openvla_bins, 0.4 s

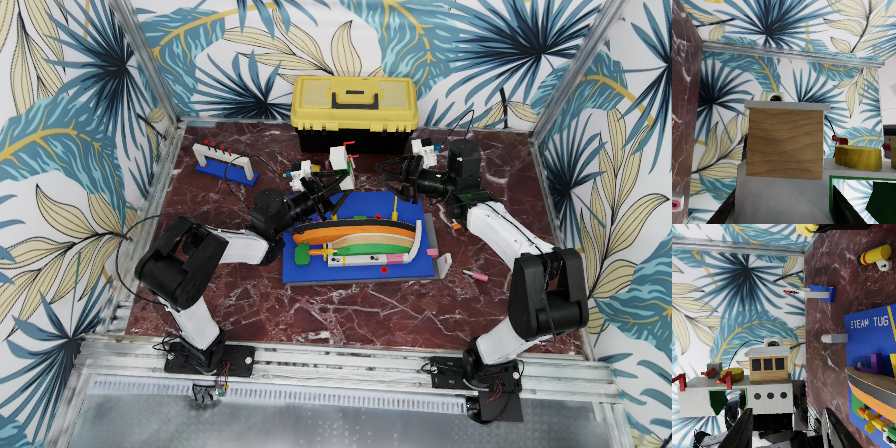R 105 -113 915, -90 -22 37, 22 52 83, 43. L 20 -94 903, 86 -50 10, -21 -52 -83, 52. Camera 979, 1 -50 -87

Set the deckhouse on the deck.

128 128 128 128 127 127 118 128 128 128 127 127 128 31
